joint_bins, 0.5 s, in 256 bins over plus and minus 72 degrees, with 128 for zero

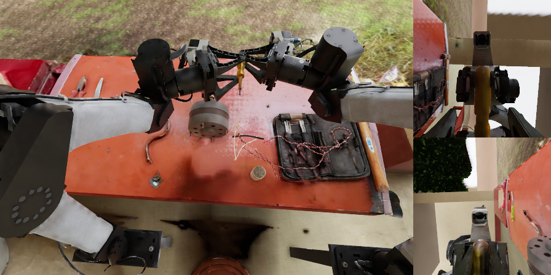R joints 26 112 65 46 -44 90, 422 24 213, 35 94 -2, -3 -1 -100, 17. L joints -20 101 49 49 50 -90, 382 38 216, 35 -94 -2, 3 -1 100, 60. Camera 33 71 575, 43 6 -90, 7 -100 -4

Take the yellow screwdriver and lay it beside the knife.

128 128 128 128 128 128 0 128 128 128 128 128 128 55
